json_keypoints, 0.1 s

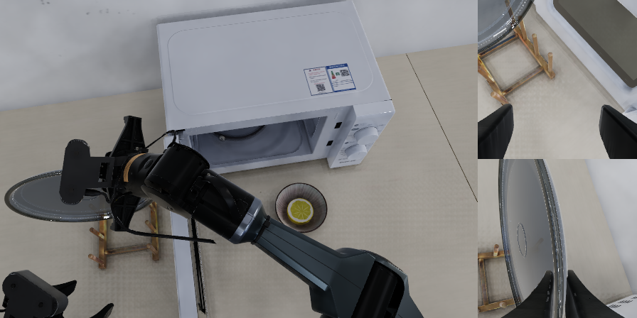R 349 110 321, 43 54 -72, 90 -27 34, 8. L 172 178 236, 48 -40 -78, -64 -77 0, 66. Camera 77 -49 886, 41 -7 -91, -18 -98 0
{"right": {"points": [296.9, 45.2, 407.3, 336.5, 114.0, 316.3, 361.5, 106.6, 325.8]}, "left": {"points": [114.4, 226.0, 328.9, 144.6, 144.4, 235.6, 200.2, 210.6, 235.8]}}

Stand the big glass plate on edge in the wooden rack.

{"right": {"points": [298.8, 54.5, 379.3, 343.1, 111.9, 283.1, 361.0, 107.0, 290.6]}, "left": {"points": [114.5, 225.9, 329.0, 144.7, 144.5, 235.7, 200.0, 210.2, 235.8]}}
